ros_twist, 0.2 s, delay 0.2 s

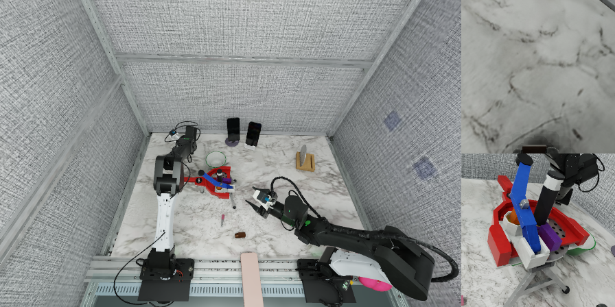R 240 -21 171, 59 78 -20, 79 -52 32, 53. L 599 359 19, 47 53 -71, 75 -67 0, 15. Camera -100 82 882, 62 -2 -79, 0 -100 2

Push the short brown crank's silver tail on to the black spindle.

right_twist: {linear: {x: 0.028, y: -0.009, z: -0.006}, angular: {x: -0.09, y: -0.41, z: 0.22}}
right_gripper: {position: 0.054}
left_twist: {linear: {x: -0.009, y: -0.109, z: 0.132}, angular: {x: -0.07, y: 0.05, z: -0.48}}
left_gripper: {position: 0.000}
